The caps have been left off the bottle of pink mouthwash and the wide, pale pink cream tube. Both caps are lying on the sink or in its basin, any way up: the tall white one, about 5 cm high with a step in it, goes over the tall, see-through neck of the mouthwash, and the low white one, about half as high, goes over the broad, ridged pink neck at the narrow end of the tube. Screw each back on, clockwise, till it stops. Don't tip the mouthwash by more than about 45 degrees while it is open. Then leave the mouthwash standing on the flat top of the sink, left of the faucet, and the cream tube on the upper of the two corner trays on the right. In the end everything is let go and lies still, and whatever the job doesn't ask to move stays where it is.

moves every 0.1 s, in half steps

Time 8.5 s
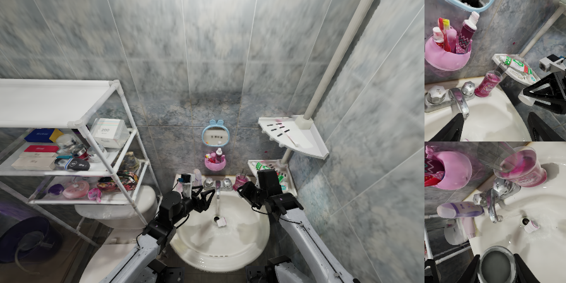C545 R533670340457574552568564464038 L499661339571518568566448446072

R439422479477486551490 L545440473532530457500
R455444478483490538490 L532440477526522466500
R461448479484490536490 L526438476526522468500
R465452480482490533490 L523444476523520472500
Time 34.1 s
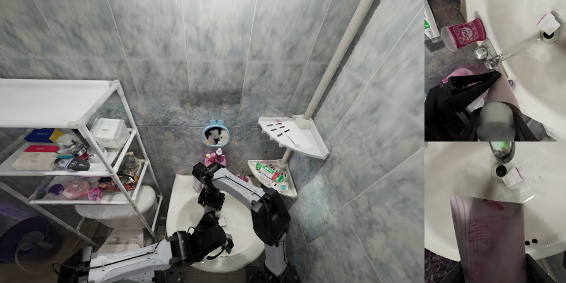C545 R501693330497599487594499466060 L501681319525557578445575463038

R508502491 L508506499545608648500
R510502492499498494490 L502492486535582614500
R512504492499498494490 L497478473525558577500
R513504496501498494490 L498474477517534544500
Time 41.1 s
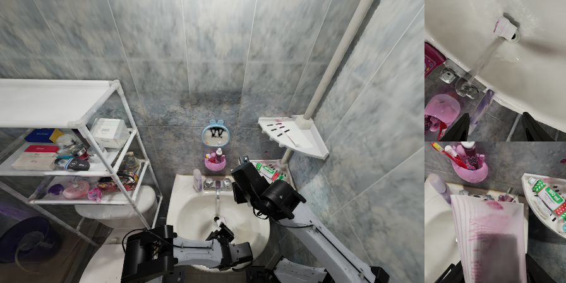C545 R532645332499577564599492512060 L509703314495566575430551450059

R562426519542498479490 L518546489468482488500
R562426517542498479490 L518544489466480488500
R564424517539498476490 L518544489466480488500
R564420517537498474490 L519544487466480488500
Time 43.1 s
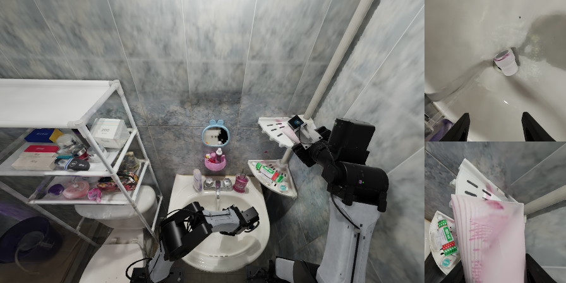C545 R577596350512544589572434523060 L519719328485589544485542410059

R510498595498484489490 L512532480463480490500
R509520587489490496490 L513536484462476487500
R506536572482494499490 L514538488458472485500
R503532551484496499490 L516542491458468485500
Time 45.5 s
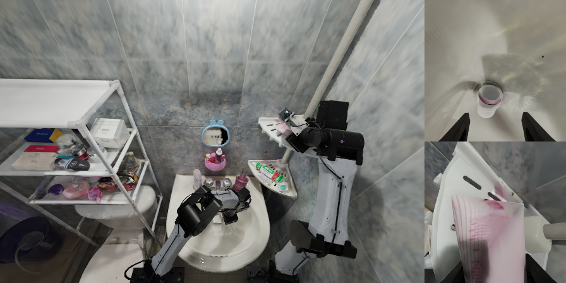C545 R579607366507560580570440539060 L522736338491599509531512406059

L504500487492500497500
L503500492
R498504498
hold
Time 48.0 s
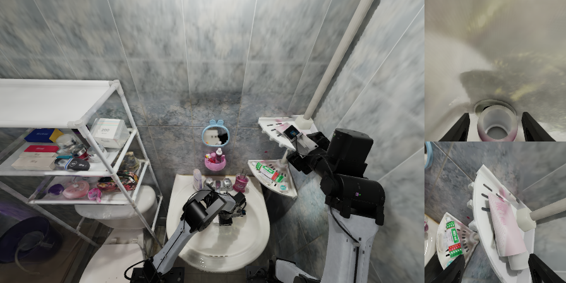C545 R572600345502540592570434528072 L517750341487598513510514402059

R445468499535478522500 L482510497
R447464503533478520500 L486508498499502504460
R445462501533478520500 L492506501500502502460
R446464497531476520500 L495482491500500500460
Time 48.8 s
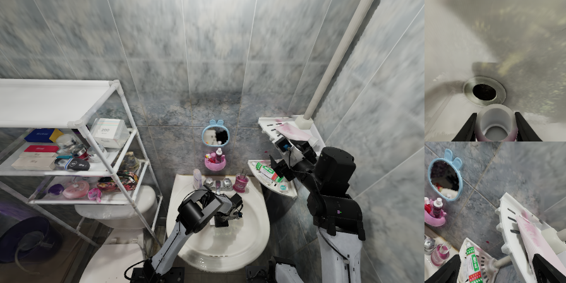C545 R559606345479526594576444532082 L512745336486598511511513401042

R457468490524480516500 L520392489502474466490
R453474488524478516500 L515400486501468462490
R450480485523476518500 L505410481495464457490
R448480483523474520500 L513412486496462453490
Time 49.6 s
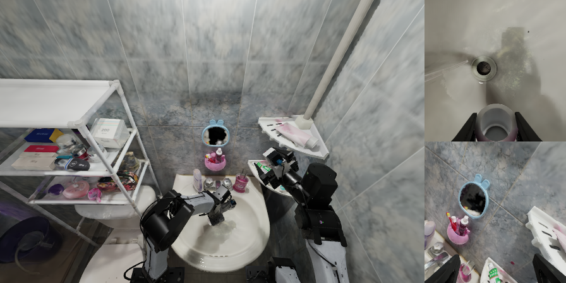C545 R546614343458513590577454543082 L508723332517598510543502410042

R451482477523474522500 L529420499498468443490
R451484477523474522500 L528418501498468441490
R452482475523476522500 L530414505498470441490
R454482474522476524500 L527412507498470441490
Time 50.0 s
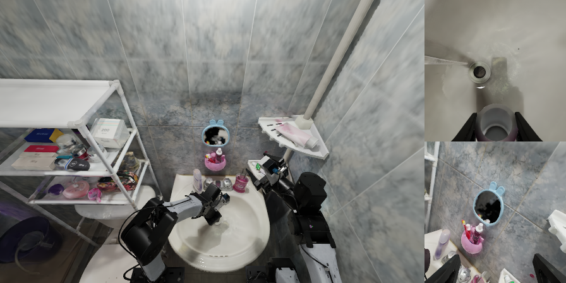C545 R539620341447506585577460551082 L508715331536592513556489418042

R456482472520478524500 L527406511500470441490
R458482472520478526500 L524404514500470441490
R458480472520478526500 L523398518500470441490
R462478473520480528500 L521396522500470441490
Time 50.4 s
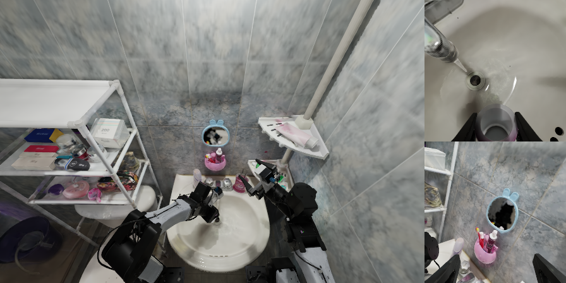C545 R533625339439497579575467557082 L507706332553583519565475429042

R466480476517482529500 L516390523498470441490
R466476474517484529500 L512388524498472441490
R470472474517486531500 L510382526498472443490
R472470477517488531500 L506380525498472443490
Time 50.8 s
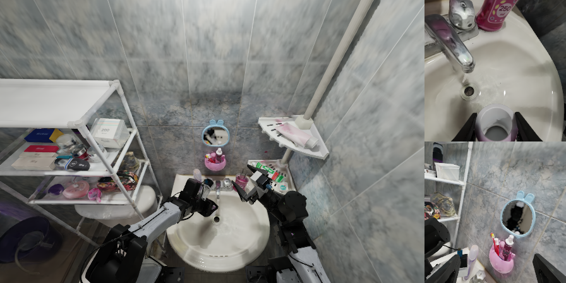C545 R527630336433491573573475564082 L505696336565571527569460440042

R475470479517490533500 L501376527497474445490
R477470482517492533500 L498374526497474445490
R488464488516496527500 L503400517499484457490
R485464491514498525500 L502396514501484458490
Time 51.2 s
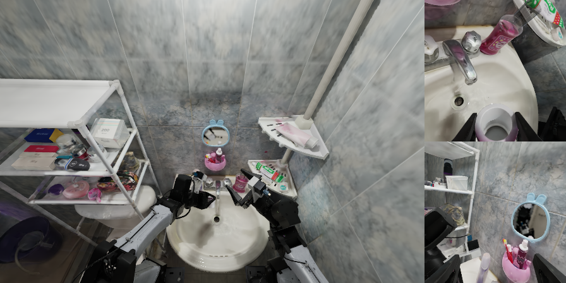C545 R521633334430481568571483568082 L502683340573558537568443454042

R483466491514498527500 L495390515502484456490
R483470491512498522500 L495394517503486460490
R481476495510498522500 L491384517505486460490
R479472494512500522500 L491378515505486458490
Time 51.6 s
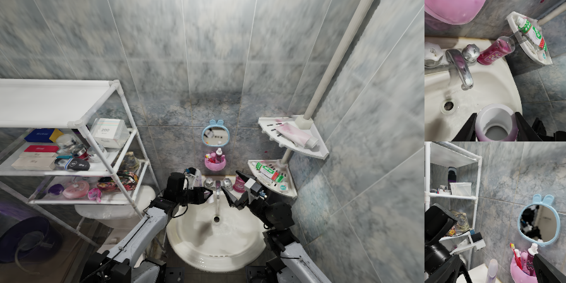C545 R516634333429475566569488571082 L499675343576549543564432465042

R477474492510500522500 L489378516507486461490
R477476494511502520500 L487362516509486459490
R477472494510502522500 L485356516509488459490
R477472494511502520500 L484360511511488461490
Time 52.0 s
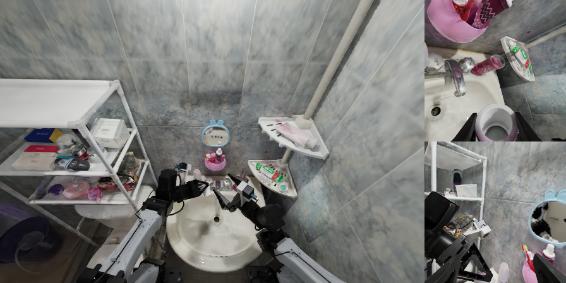C545 R509638333427473563567492574082 L494664346577539551557422474042

R475474494511504518500 L483358507511488461490
R474474496511506518500 L479360502509490461490
R477472494511506516500 L480360501509490461490
R490470498512508514500 L489382496511494470490
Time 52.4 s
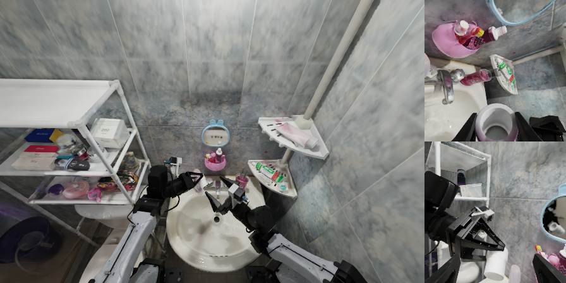C545 R502641332427472563566495575082 L489652348576529558547414482042

R496468497512508512500 L493392491513498474490
R496468497512506512500 L494398489512500476490
R492474497510504510500 L490398490514498478490
R494478499508504510500 L494400487516500480490
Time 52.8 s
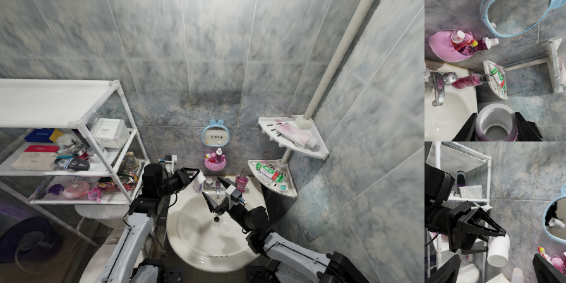C545 R500641332428470563567496574082 L486646349575525561540410487042

R496474497508504510500 L497404483517502483490
R498474498509504508500 L499412484517502485490
R498474498509504508500 L498416486517502487490
R498476498509504508500 L501418484517502487490
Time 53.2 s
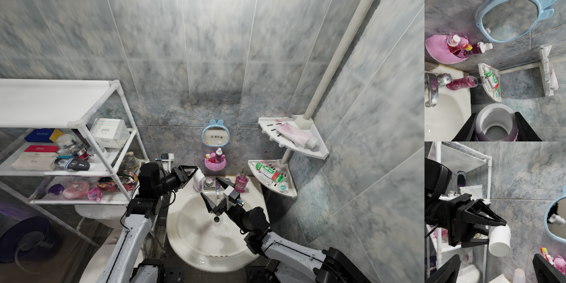C545 R498642331429469563567496574082 L485642349575522562536408489042

R496476497509504508500 L499418484519502487490
R498476498509504508500 L499420484518502489490
R502474500509504508500 L503424484520504491490
R504472501509504508500 L505428485520506491490
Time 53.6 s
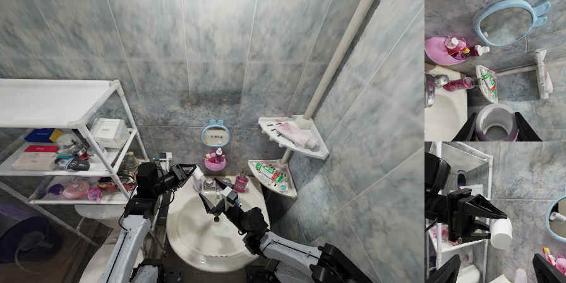C545 R497642331429469563568496574082 L484639349575520564534406490042

R504472499509502508500 L507434483519506493490
R504472499507502507500 L507436483519506493490
R504472499507502507500 L507436485521506496490
R504476499507502507500 L507436485521506496490
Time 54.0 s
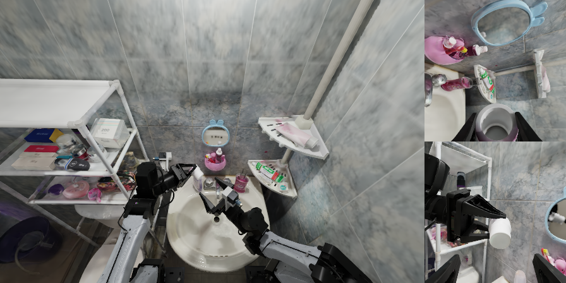C545 R497641331430467563568496573082 L484637348575518563532406488042

R502478498505502505500 L506442487521504496490
R500482500 L504460490515504496490
R500488500 L503484496506502499490
R500490502
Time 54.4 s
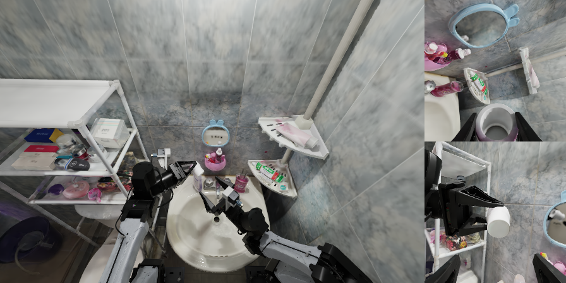C545 R498639331431465563569495572082 L485630347577511563530407479042

R500494500 L500504502
R500496500 L500508502
L500508502
L500508502
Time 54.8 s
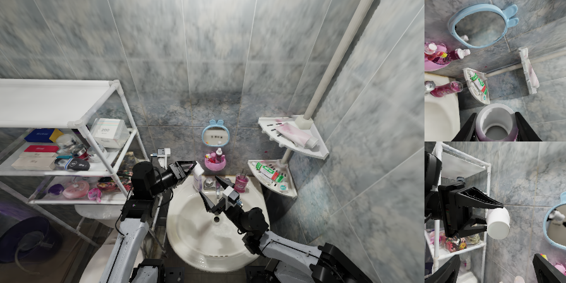C545 R498639331431464563569495572082 L485630347577511563530407479042

L500508502
L500506502
L500506502
L500504500
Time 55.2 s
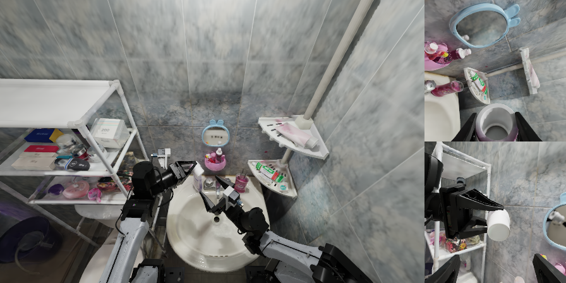C545 R498639331431464563569495572082 L485631347577512563530407480042

hold
hold
hold
hold
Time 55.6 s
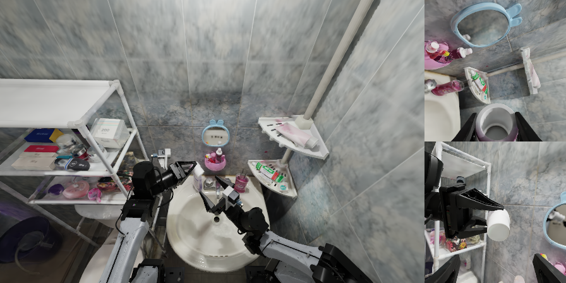C545 R498639331431465563569495572082 L485631347577512563531407481042

hold
R482488521502500502500
R465478541502502502500
R457478547
R465482539
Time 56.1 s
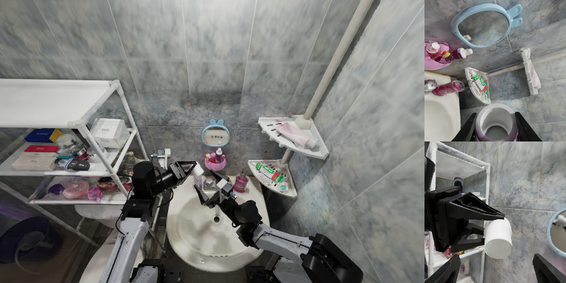C545 R493636336431465563569495572082 L485631347577512563531407481042

R477488524
R482492521
R485500518
R485504516
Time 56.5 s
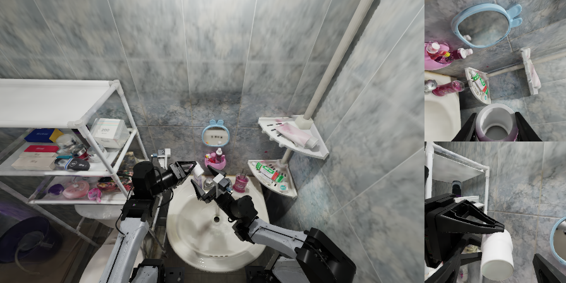C545 R490632339432463563569496572082 L485631347576512563531407481042

R488508512
R490508512
R492510509
R493512507
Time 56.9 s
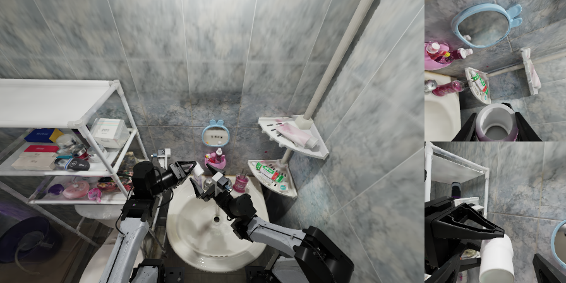C545 R489631340432462563569496572082 L485631347576512563531407481042

R493516507
R495516507
R495516507
R495514505
R495512505498500498460
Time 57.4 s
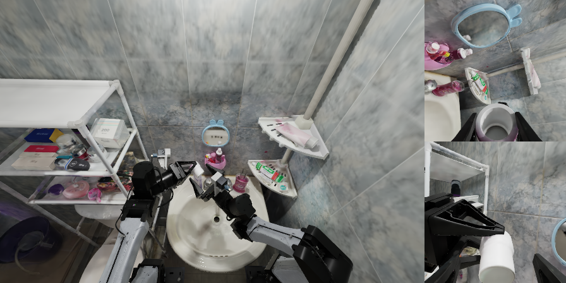C545 R488633341432463563569496572073 L485631347576512563531407481042

R497506504500500500460
R500502502502500500460
R502498500502502500460
R504496501502502502460
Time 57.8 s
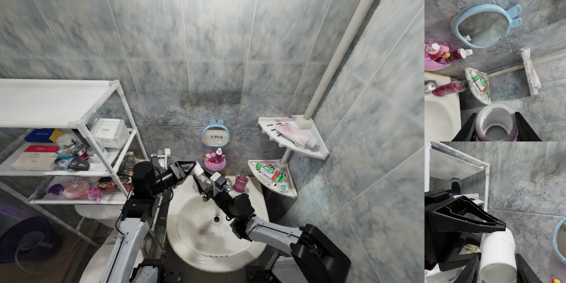C545 R488633341432464563569495572041 L485631347576512563531407481042

R502498500502502502460
R502498500502502502460
L500500500498500500514
L500502500498500500514
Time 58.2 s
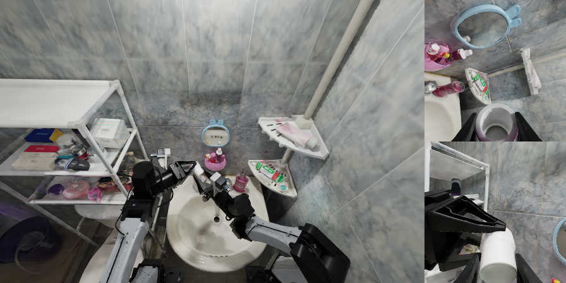C545 R488633341432463564570495572041 L485631347576512564531407480048

L500502500498500498512
hold
R499502496
R497502495
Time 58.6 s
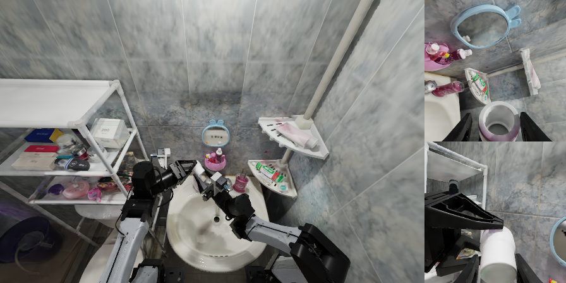C545 R488633341433462564571496571041 L485631347576512564531407481054

R498504498 L489502492
R498504498 L479500482
R508508489 L470500474
R520514479 L469504470
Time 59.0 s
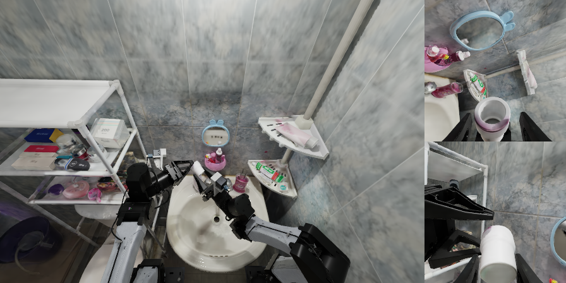C545 R488634341433463564570496571041 L481628345576510565530407479054

R547522488501504484490 L490528490499502508538
R569518498503512472490 L510548512502500513538
R583514514505516460490 L523564528505498517520
R577530524498516451490 L526572539509494520500
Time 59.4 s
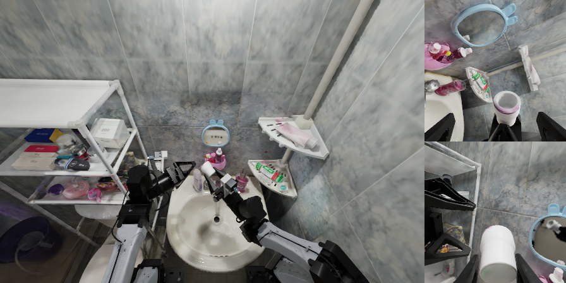C545 R501632341436466569576486564041 L483632344577512563533409477091

R571556525490514441490 L520564546514490523500
R567570522484512438490 L518556546518488523500
R541560511484506453490 L508538536515488517500
R543552499483502456490 L508538534515488517500
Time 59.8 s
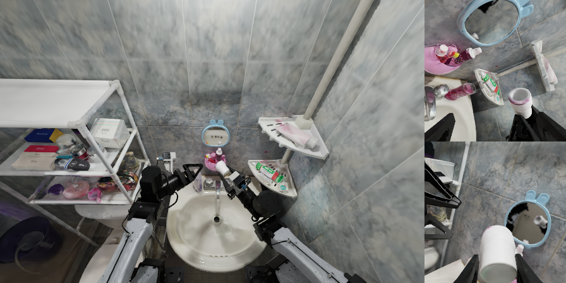C545 R512638345437484576576470557041 L488639348574515565541413473091

R552546493483502456490 L513538533517488517500
R554532491488504465490 L511540530513490517500
R556526479486502465490 L516544527513490517500
R554536469482500464490 L516542525515490517500
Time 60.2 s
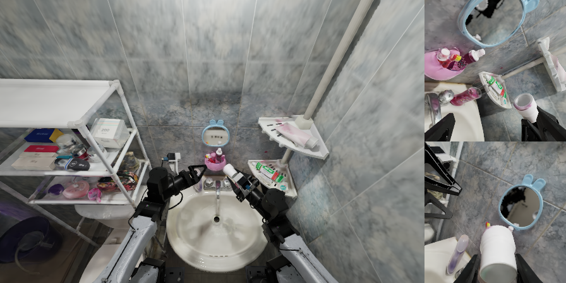C545 R521641344439497579574461555041 L491643351572516567546416470091

R552536468481500468490 L514540523515490517500
R553536454481500470490 L517542521513490517500
R548542443477498470490 L517542521515488517500
R542540444478498474490 L515540519513490517500
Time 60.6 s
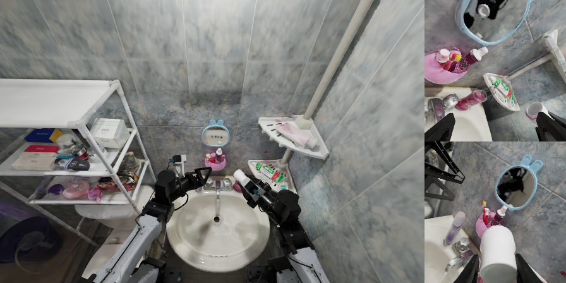C545 R533645339445512582570453554041 L496648352570516570552422465091

R538538434478496476490 L517544517515490517500
R533544425476494477490 L519544520517488519500
R528542432475494479490 L515542517515488517500
R520542422473492479490 L524548514519488522500
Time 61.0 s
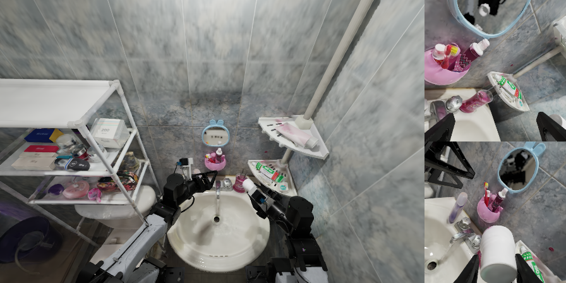C545 R540648330449524583566449555041 L500653353568516572558428462091

R513544413469490478490 L530552513524486525500
R507538422474490483490 L524546512521486522500
R504540418471488479490 L527548511524484525500
R497544410466484476490 L526542515530482526500
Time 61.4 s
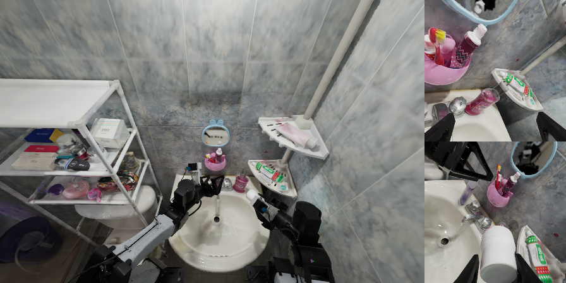C545 R543652321452539579559448562041 L507660353565516574565437457091

R499536415463478469490 L534548514534480528500
R497534424461474467490 L538552513533480530500
R497536445459468466490 L534544514535478531500
R499538459459466466490 L530534515537478531500
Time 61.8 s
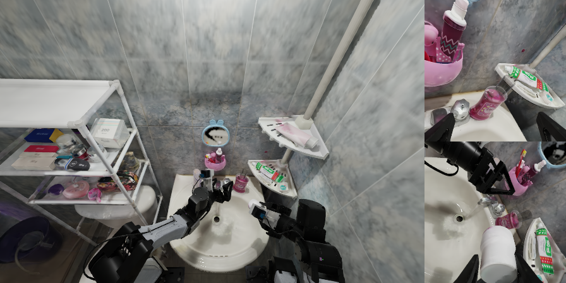C545 R544654314454558567543449574041 L517669353560515579574453453091

R504532474463466465490 L529534517537478531500
R507528485468464464490 L531536518537478531500
R507526497472464463490 L535538520535478531500
R508526503474462463490 L539532523538478529500
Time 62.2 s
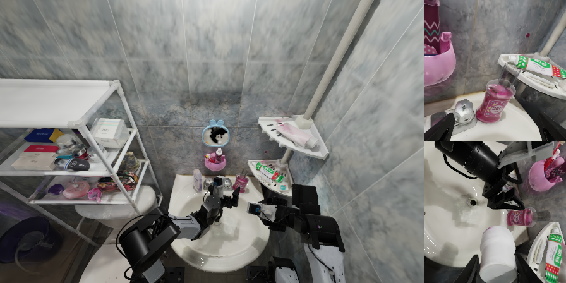C545 R545657315455574551523455586041 L524678353554514583582470451091

R507526509478464466490 L538526527536478525500
R506522511481468470490 L530524526535478522500
R505518505484474475490 L521522522529480519500
R504514501487478480490 L511520516524484516500
